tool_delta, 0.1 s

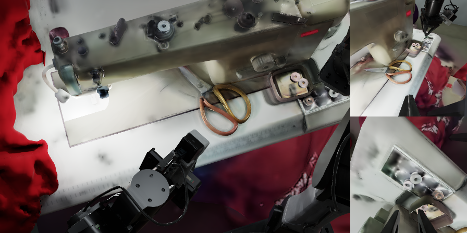R 327 919 364, 4 99 15, -56 15 -82, 27. L 38 826 183, 62 42 66, 73 0 -69, 0. Camera 989, 0 96 29, 100 0 0

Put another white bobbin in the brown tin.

R521504498489508526499 L500500500
